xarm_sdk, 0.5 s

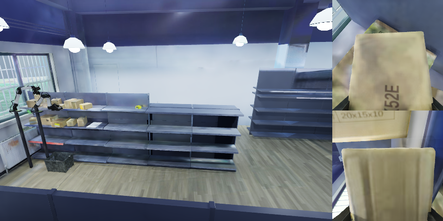R 250 -523 42, 99 7 -9, -9 1 -100, 75. L 431 88 244, 52 35 -78, 54 -84 -1, 81. Camera -2938 -3084 1066, 95 10 -30, 10 -99 0
right.set_servo_cartesian([250.5, -522.8, 42.4, -94.9, 1.0, -85.9])
right.set_gripper_position(679)
left.set_servo_cartesian([431.2, 87.7, 244.0, -179.4, -38.7, 32.6])
left.set_gripper_position(730)

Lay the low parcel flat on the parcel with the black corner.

right.set_servo_cartesian([241.3, -510.8, 103.7, -94.7, 1.3, -86.4])
right.set_gripper_position(584)
left.set_servo_cartesian([440.6, 167.8, 257.6, -178.6, -37.6, 24.5])
left.set_gripper_position(634)
